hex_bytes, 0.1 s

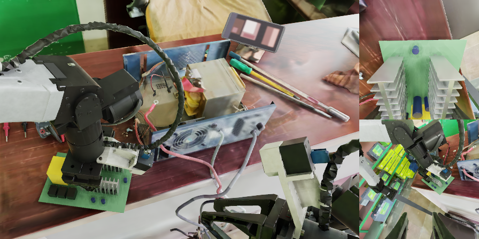R 86 335 113, -82 36 44, 57 53 63, 34. L -107 529 255, 1 100 0, -10 1 -100, 68. Camera 573, 10 80 60, 99 -12 0

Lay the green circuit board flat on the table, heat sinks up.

800800800800800800A0E80080080080080080061D
